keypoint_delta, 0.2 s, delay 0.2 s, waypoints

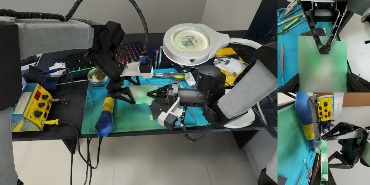R 38 447 389, -96 16 22, -15 -99 4, 8. L -15 448 402, 58 81 -14, -21 -1 -98, 77. Camera 551, 0 74 67, 100 0 0

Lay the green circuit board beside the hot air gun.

R500500499504527500496470503 L500500499504499508500497496
